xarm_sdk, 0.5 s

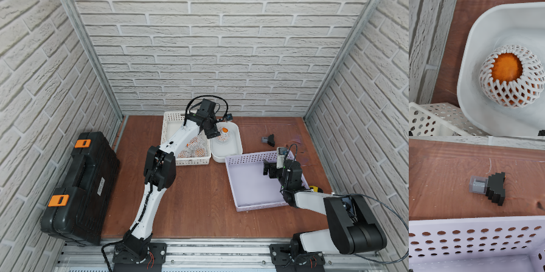R 371 -282 91, 90 -1 -43, 3 -100 7, 93. L 556 7 144, 58 -36 -73, -81 -26 -52, 92. Camera -130 58 897, 63 0 -78, 1 -100 0
right.set_servo_cartesian([371.1, -281.9, 90.9, 170.4, -64.4, 10.2])
right.set_gripper_position(850)
left.set_servo_cartesian([555.8, 6.9, 144.2, -144.4, -26.5, -89.8])
left.set_gripper_position(841)

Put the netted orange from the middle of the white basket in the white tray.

right.set_servo_cartesian([371.0, -281.9, 90.8, 170.4, -64.4, 10.2])
left.set_servo_cartesian([515.7, 85.7, 159.9, -156.1, -22.4, -97.5])
left.set_gripper_position(850)
